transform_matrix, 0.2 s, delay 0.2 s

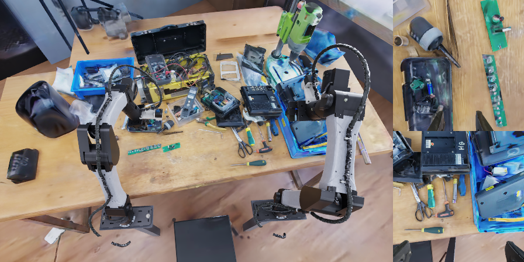R 274 -358 311, 47 1 -88, -1 -100 -1, 93. L 376 234 106, -2 -27 -96, -100 5 1, 33. Camera -146 19 989, 48 -1 -88, -5 -100 -1
right matrix: 0.884 -0.009 0.467 0.274 -0.013 -1.000 0.006 -0.358 0.467 -0.011 -0.884 0.311; gripper: 0.093
left matrix: -0.047 -0.999 -0.019 0.376 -0.962 0.051 -0.269 0.234 0.269 0.006 -0.963 0.106; gripper: 0.033

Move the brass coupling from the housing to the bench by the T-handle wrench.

right matrix: 0.884 -0.009 0.467 0.274 -0.013 -1.000 0.006 -0.357 0.467 -0.011 -0.884 0.311
left matrix: -0.195 -0.979 -0.053 0.409 -0.963 0.201 -0.179 0.290 0.186 0.016 -0.982 0.087
